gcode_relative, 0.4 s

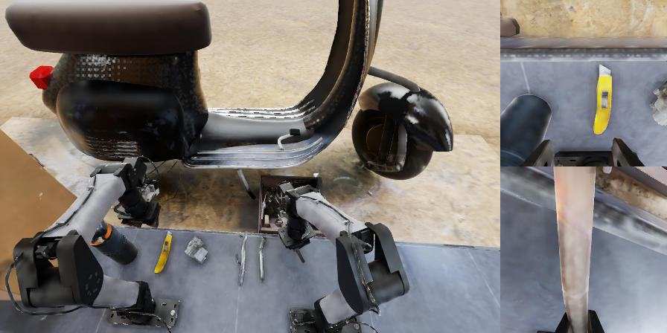R 206 -191 223, -15 -11 -98, 41 -91 4, 14. L 227 300 289, -5 -1 -100, 0 -100 1, 52. Camera -87 -55 974, 65 4 -76, 6 -100 0

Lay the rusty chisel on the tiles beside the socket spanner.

T1 G91 G1 X-30.9 Y24.9 Z-4.7 A1.9 B-3.3 C-10.6 S0.0
T2 G91 G1 X0.0 Y0.0 Z0.0 A0.0 B0.0 C0.0 S51.9
